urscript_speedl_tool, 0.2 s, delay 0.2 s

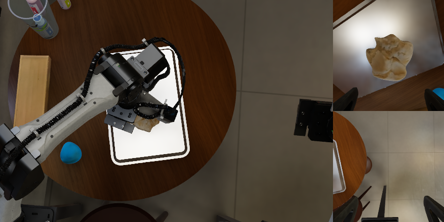R 306 786 150, 5 89 45, 100 -1 -9, 94. L -83 992 201, 2 100 -5, -36 -4 -93, 94. Camera 1091, 0 98 19, 100 0 0

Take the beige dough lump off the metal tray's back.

speedl(in_tool([0.000, 0.000, 0.000, 0.00, 0.00, 0.00]), a=5) # right
rq_move(0) # right
speedl(in_tool([0.000, -0.001, 0.087, 0.01, -0.01, -0.01]), a=5) # left
rq_move(0) # left
